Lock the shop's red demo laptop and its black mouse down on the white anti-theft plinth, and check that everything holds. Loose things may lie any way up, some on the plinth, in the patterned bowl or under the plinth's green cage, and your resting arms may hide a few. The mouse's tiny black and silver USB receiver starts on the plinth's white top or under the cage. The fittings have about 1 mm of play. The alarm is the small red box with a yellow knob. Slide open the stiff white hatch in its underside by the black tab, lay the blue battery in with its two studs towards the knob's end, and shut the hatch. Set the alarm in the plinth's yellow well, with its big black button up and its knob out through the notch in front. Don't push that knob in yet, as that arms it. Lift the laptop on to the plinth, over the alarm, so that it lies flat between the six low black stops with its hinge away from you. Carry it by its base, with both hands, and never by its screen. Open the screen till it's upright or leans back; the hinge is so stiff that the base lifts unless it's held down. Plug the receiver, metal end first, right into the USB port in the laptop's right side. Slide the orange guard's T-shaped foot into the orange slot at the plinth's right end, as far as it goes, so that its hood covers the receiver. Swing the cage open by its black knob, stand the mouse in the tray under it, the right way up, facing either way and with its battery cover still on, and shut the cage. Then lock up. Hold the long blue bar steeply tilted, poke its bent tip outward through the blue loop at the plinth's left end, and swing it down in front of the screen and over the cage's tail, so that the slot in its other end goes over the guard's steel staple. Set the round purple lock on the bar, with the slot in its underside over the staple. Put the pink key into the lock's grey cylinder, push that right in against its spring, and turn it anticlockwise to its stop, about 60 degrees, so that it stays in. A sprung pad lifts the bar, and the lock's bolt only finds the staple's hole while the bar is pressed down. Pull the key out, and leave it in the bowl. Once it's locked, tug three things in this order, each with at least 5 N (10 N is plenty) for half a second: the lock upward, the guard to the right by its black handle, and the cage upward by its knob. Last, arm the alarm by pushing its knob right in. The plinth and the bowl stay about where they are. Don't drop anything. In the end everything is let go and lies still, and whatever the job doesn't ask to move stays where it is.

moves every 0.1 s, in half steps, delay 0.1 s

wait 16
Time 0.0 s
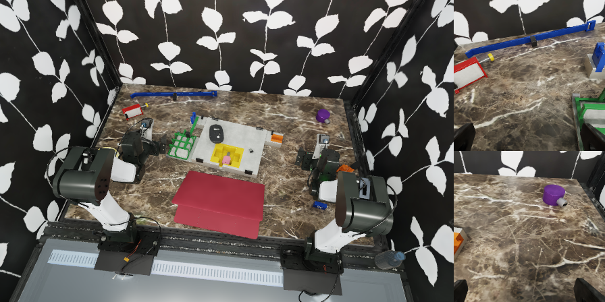C557 R587711385511542590599499488096 L429709401510536593598512485095

R470500500488494499460 L508500501495510508460
R440502501476486498460 L516500503489520515460
R436496503476486496460 L518496504487520517460
R434492503471486494471 L527484508490528519480
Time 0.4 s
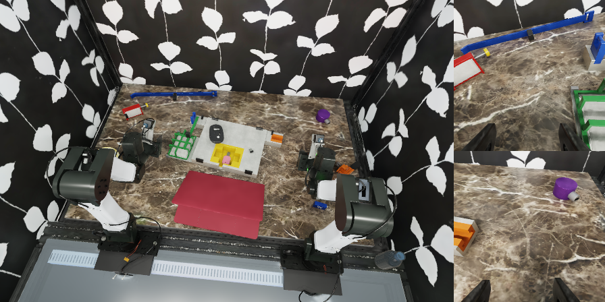C557 R578711385504548588600498496048 L430711401513542590597516479047

R436504497463488493480 L531484506488532521489
R447510492465490495494 L528490504488530519500
R441508491463488495500 L530492502486532521500
R439508487461488493500 L534494499482534524500
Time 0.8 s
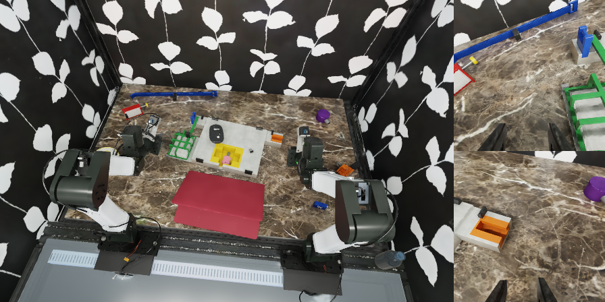C557 R568711386498561580600496505028 L434710402519549585591523467037

R449504492467492493500 L530492500486530519500
R439504491465490495500 L530488498486532519500
R439518487459490493500 L534492495484534521500
R451522486461492493500 L532490495485530517500
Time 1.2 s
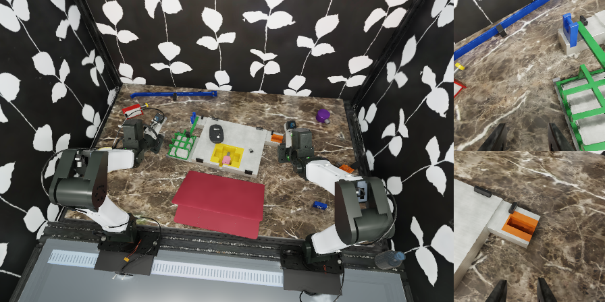C557 R557709386494571570599495514028 L436710402524558578584528453037

R441518485461490493500 L534488497486532519500
R438516483457488493500 L536496493482536522500
R451514486463492493500 L532496493485532517500
R441512485463488493500 L534502493481532518500
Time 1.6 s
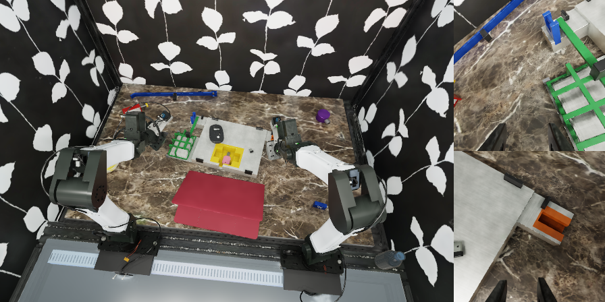C557 R545709387490582557597495524028 L440707404528564572574534441037

R436514479457486493500 L533510489478534520500
R444514483463488493500 L531510489479530518500
R438512481461486495500 L531506489480532520500
R436514473455486494500 L533508487478534520500
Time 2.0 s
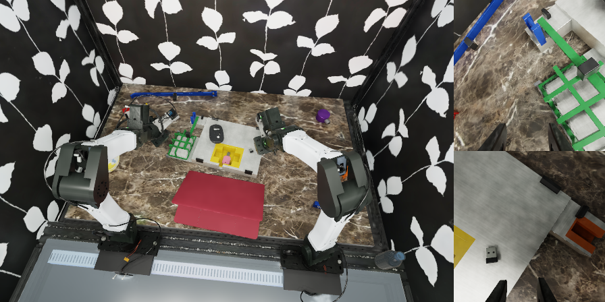C557 R536710387489589544595496531028 L443707404529572563562535430037

R444512479461488495500 L529508490479530518500
R466512475472492496500 L529506488478532520500
R495514466478498498500 L529508484476536524500
R504512476484502497500 L533506487472540526500
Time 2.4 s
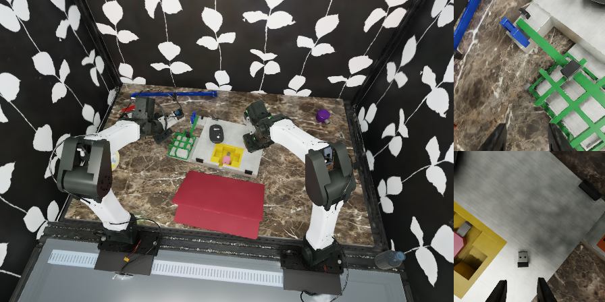C557 R528710386489594531593499538028 L447707405530580552548534419037

R503508488490502499500 L533508485472540530500
R500504494494502500500 L529510482470540531500
R500504496 L526514476469540533500
R500504496 L524512476467540533500
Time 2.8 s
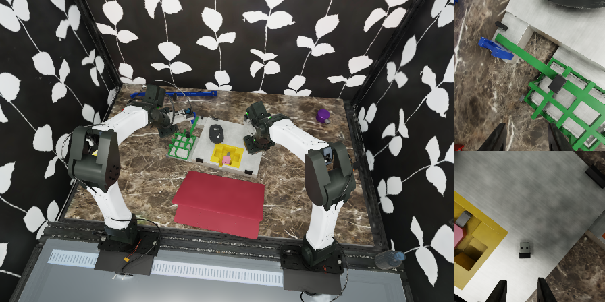C557 R528711384489595529593499537028 L453706407528588538526531409037

L522512474467540535500
L522510472467540535500
L519512468467540535500
L515510467467538533500
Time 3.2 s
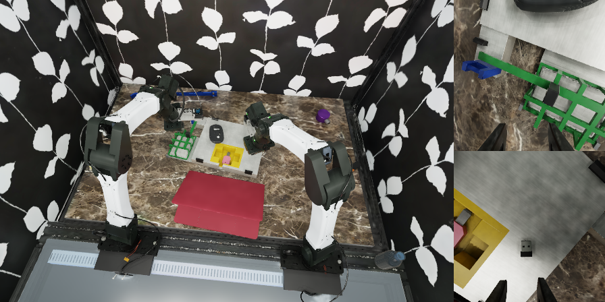C557 R528711384489596527593500537028 L459706408519595524504524403037

L509510465468534531500
L505510465470530529500
L503510466470528527500
L503508468472526524500
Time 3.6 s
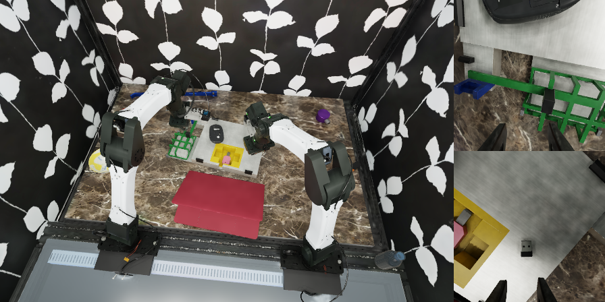C557 R528711384489596527593500537028 L462706408510598514487515402037

L505508467472526524500
L501506466476520520500
L495506466479514516500
L489506465481508512500
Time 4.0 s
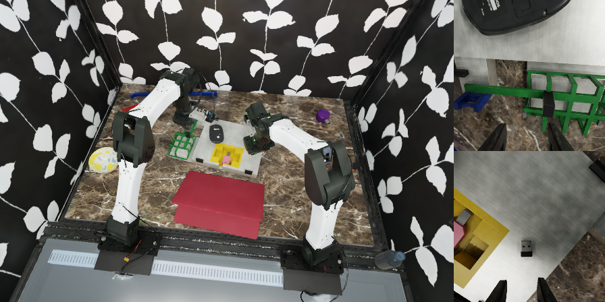C557 R528711384489596527593500537028 L464706408503600508476508403037

L490506471485506507500
L492506477488504505500
L494508478488504505500
L497506482490502503500
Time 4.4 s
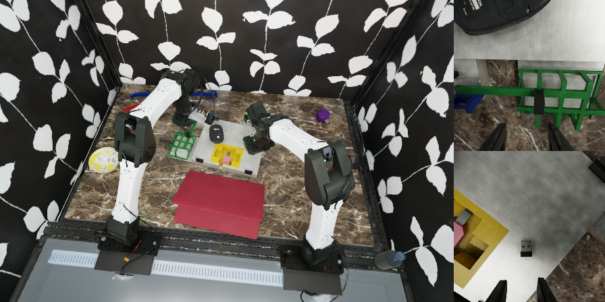C557 R528711384489596527593500537028 L463706406501600504475505403037

L499506488492502503500
L500502494
hold
hold
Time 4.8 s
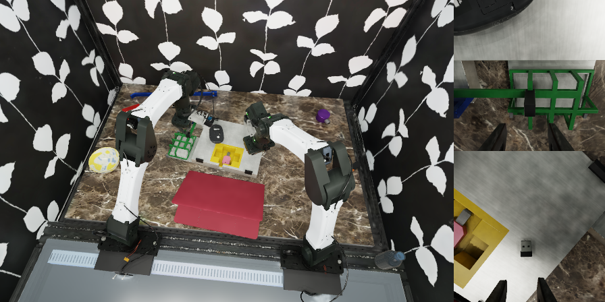C557 R528711384489596527593500537028 L462707404500600500474500403037

L502498502
L504498502
L504498502
hold
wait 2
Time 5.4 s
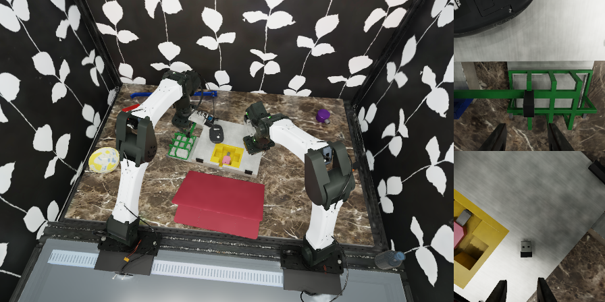C557 R528711384489596528593500537028 L463707404500600500474500404037

hold
L500516500
L498534500
L498552498
L498554500
L500536506
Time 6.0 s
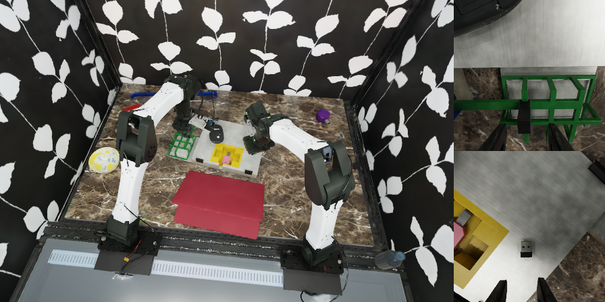C557 R528711384489596528593500537028 L462714403499600498474497404037

L501522510506498500500
L501508508506498500500
L498502504
L496502500502500500495
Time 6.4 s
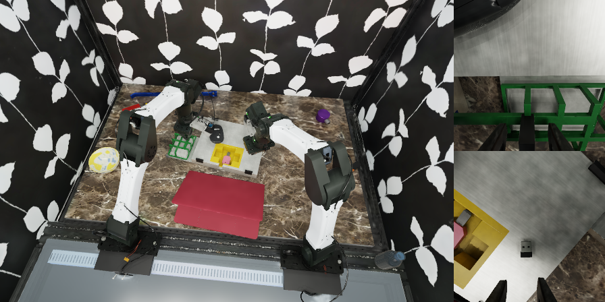C557 R528711384489596528593500537028 L463717404500600500474500404037

L496502496500500500495
L496502496500498502494
L496500496500498500494
L496496500502498500494
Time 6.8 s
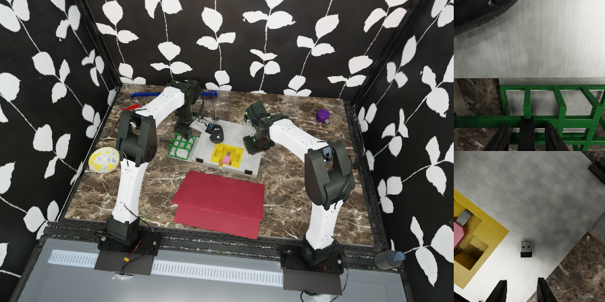C557 R528711384489596528593500537028 L463718404499600500474499404028

L498494500502500500494
L498490502504500500494
L498490500502500500494
L498492500502500500494
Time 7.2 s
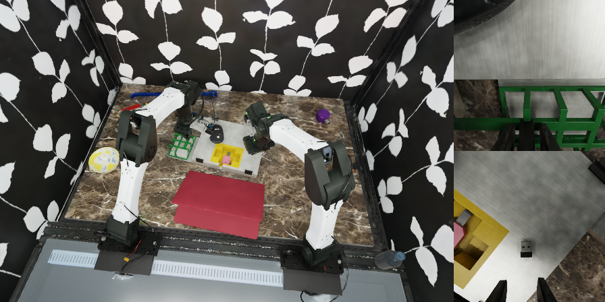C557 R528711384489596528593500537028 L463718404499600500474500404020

L498492500502500500494
L498492500502500500494
L500494500500500500495
hold
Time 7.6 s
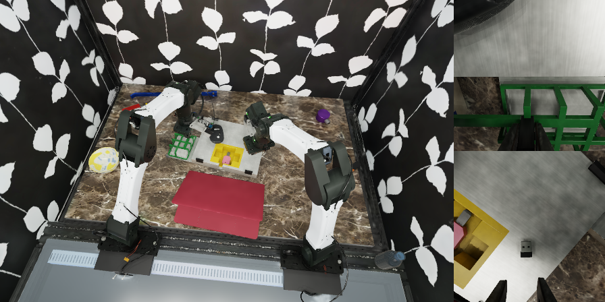C557 R528711384489596528593500537028 L463717404499600501474501404012

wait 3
L490490501498500498500
L478480504498498496500
L472474504498500494500
L466470507497500492500
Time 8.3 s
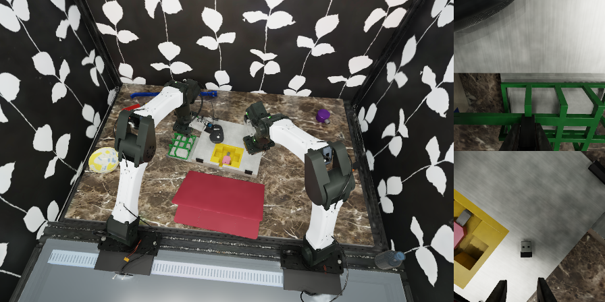C557 R528711384489596528593500537028 L462716404501600500474501403012

L458468507498500494500
L455468510500500496500
L451470510500500496500
L449476510500500496500
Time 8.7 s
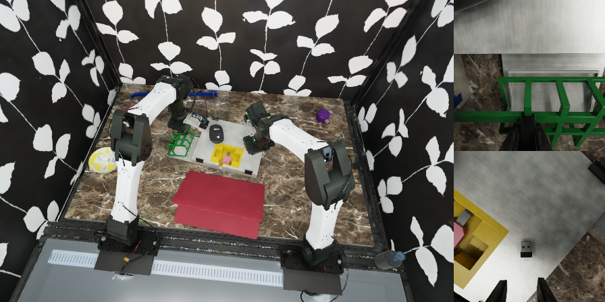C557 R528711384489596528593500537028 L457712406506600499474500403012

L449482512500500496500
L449484512500500496500
L451488512500502496500
L451492510500502496500
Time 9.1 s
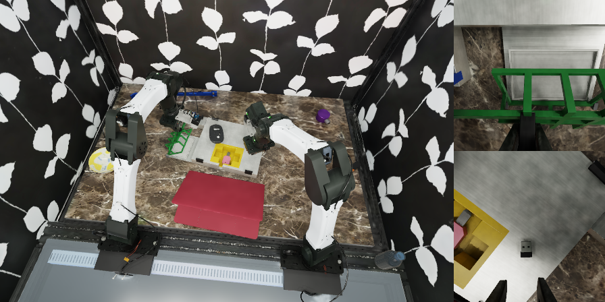C557 R528711384489596528593500537028 L450711408509600498475500403012

L453498510498502494500
L453500510498502494500
L453506510498500494500
L453510510498500494500
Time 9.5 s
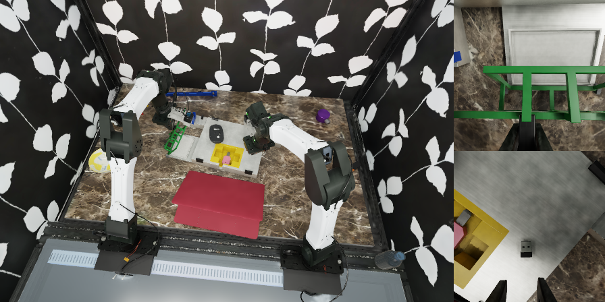C557 R528711384489596528593500537028 L445710409513599498474501403012

L453516510496500494500
L449522510
L447528512496500498500
L449534510496500498500
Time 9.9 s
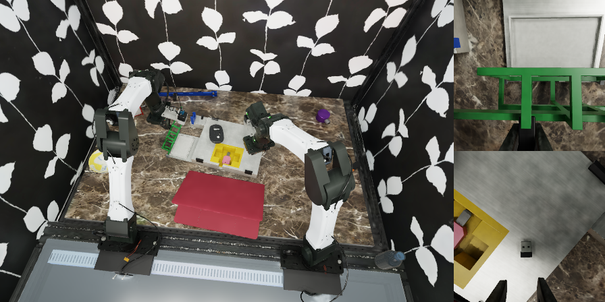C557 R528711384489596528593500537028 L441711410518598497474502403012

L449540510496500498500
L447546510496500498500
L451552510
L455554510494502500500
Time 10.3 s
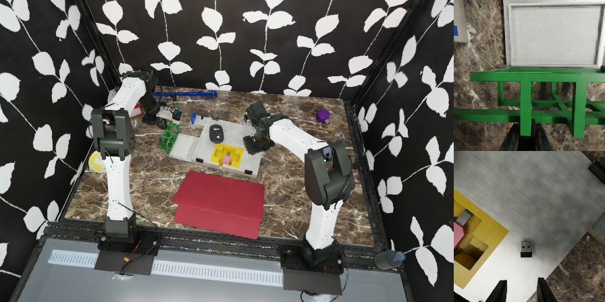C557 R528711384489596528593500537028 L437713411523597497474503403012

L458556507
L462556507494502502500
L468556505
L470556504494502502500
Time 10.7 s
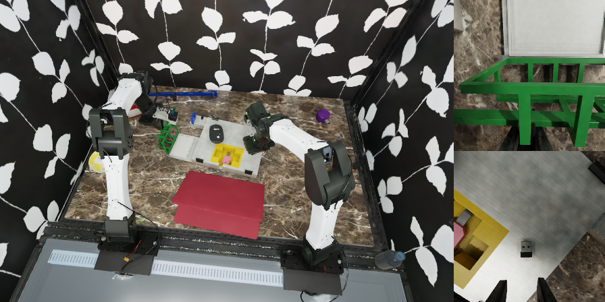C557 R528711384489596528593500537028 L434715412524597497474503403012

L470558504
L470560504494502502500
L474556504494502502500
L478552502496502504500
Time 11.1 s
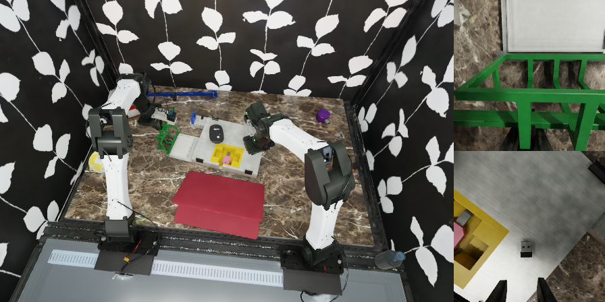C557 R528711384489596527593500537028 L432717412525597496475503403012

L478550502496502504500
L480550502494502504500
L482544501494502504500
L486540499494502504500
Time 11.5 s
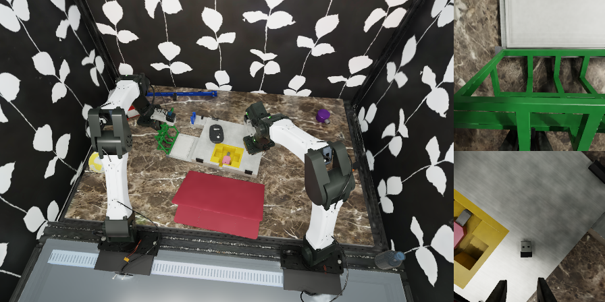C557 R528711384489596527593500537028 L431719413525597496475502403012

L492528499
L498520496
L498518496
L498518496
L498518498
L498518496
L498518498
L498518496
L498518498
L498518498
L498518498
L498518498498500502524
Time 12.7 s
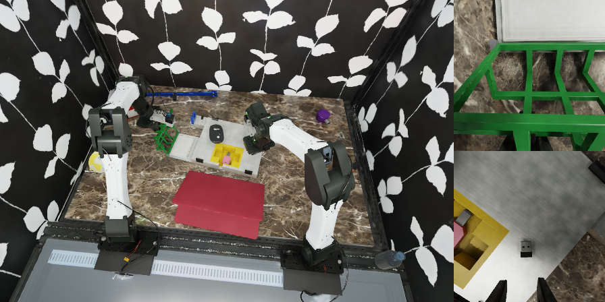C557 R528711384489596527593500537028 L430720413525597496474502403012

L498518496498500502524
L504506498498498500514
L509482493
L512468503503498494500
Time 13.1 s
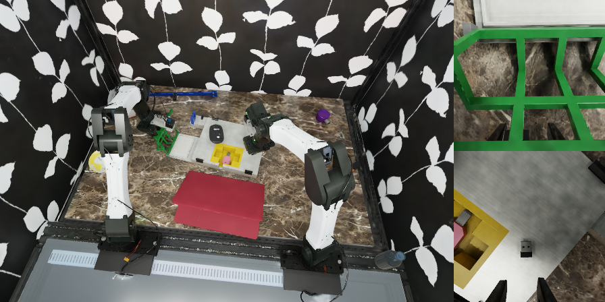C557 R528711384489596527593500537028 L428727412521598492473498404035

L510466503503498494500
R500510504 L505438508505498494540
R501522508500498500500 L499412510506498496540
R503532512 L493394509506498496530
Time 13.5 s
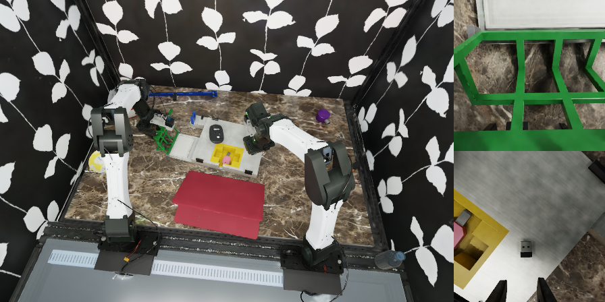C557 R528712384489595528593500537028 L428722413521597493473499404074

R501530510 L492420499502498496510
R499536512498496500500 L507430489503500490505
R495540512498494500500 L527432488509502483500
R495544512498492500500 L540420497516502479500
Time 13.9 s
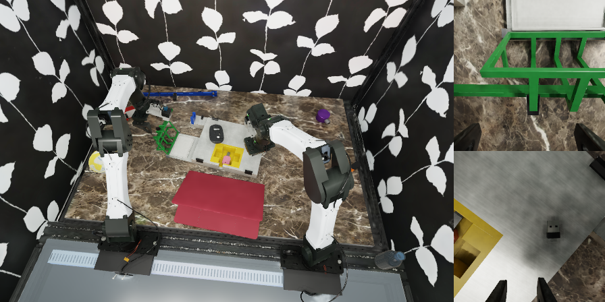C557 R529715386489595528593500537028 L428712414524597495475501403084

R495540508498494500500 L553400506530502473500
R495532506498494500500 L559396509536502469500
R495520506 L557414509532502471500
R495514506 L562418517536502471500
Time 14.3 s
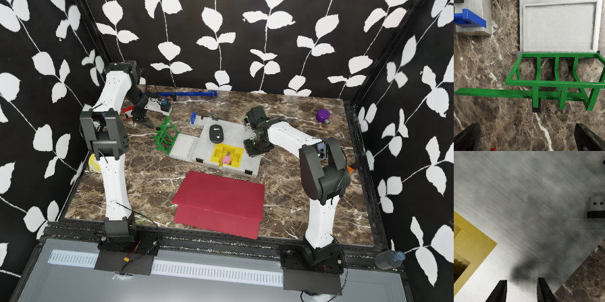C557 R529719387489596527592499539028 L433699413534594507475516405084

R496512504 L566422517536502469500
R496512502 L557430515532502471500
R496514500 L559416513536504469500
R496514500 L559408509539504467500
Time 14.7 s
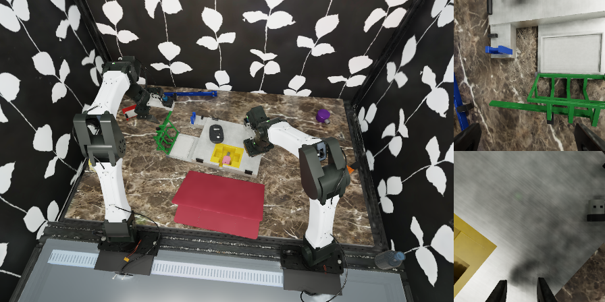C557 R529719387489596527592499539028 L440690414545588517476530408084

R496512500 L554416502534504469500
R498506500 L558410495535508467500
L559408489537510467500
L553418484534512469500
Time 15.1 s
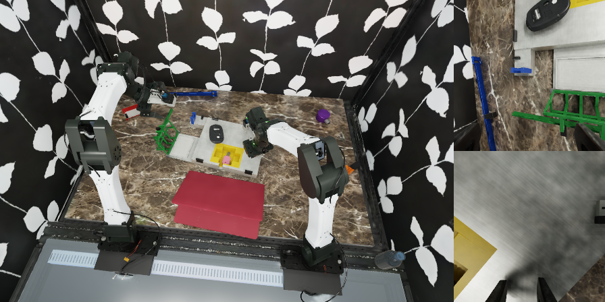C557 R529721387489596526592500540028 L447680411556578527479545413084

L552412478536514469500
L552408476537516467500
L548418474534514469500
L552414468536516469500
